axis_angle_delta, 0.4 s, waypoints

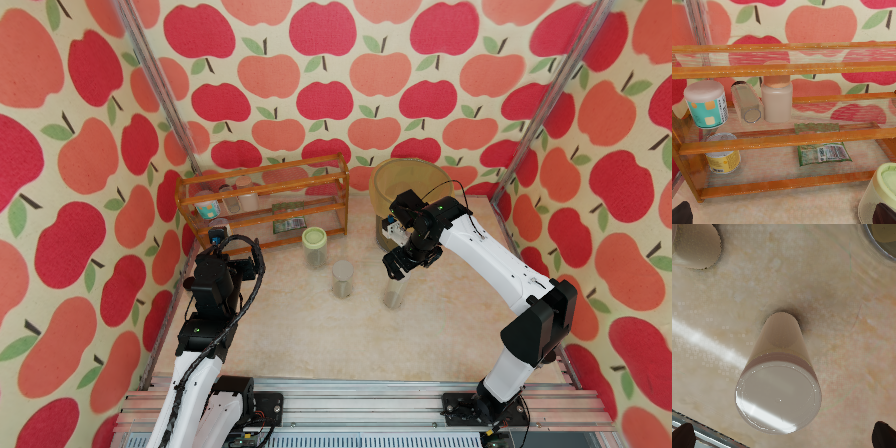R 295 -115 210, 14 7 -99, 54 -84 1, 96. L 298 314 298, 98 10 -18, 10 -99 0, 96. Camera -134 72 883, 65 0 -76, 0 -100 0

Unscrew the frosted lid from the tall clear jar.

right position: 0.4 0.6 -3.1; rotation: 0.68 -0.73 0.07 1.9
left position: 0.0 0.0 0.0
